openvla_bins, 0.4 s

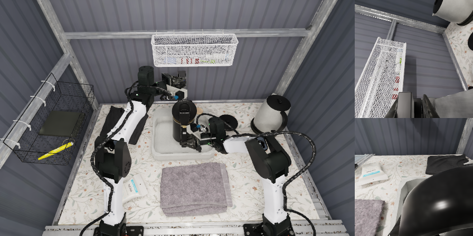R 22 117 918, -98 14 14, -2 -75 66, 19. L 25 -160 838, 87 -30 40, 1 81 58, 28. Camera 888, -1 -64 -77

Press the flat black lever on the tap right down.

128 128 128 128 128 128 0 129 135 134 130 127 135 77
